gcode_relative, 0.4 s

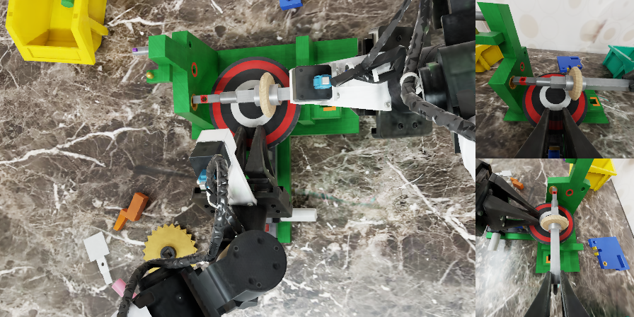R 415 -115 110, 8 72 -69, 99 3 15, 14. L 366 1 77, 94 2 -35, 4 -100 5, 20. Camera 299 -189 692, 7 32 -95, 3 -95 -32

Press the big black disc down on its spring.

T1 G91 G1 X-0.4 Y4.8 Z0.0 A0.0 B0.0 C0.0 S0.0
T2 G91 G1 X0.0 Y0.0 Z0.0 A0.0 B0.0 C0.0 S20.2
